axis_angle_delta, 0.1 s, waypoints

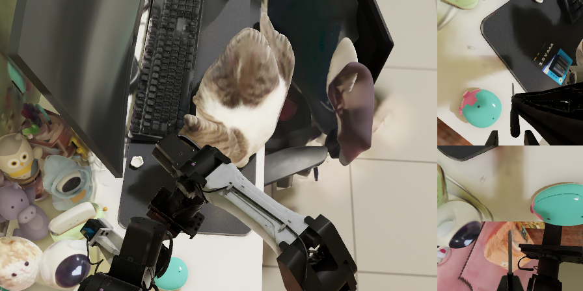R 288 109 127, -30 58 -76, -63 -71 -30, 5. L 253 126 169, 51 -9 -85, 58 -70 42, 23. Camera -2 30 1101, 43 -7 -90, -15 -99 0

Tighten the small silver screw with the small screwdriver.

right position: 0.0 0.0 -0.2; rotation: -0.39 -0.17 0.90 0.7; gripper: 0.0
left position: 0.8 -0.4 -0.7; rotation: -0.42 0.26 -0.87 1.6; gripper: 2.2
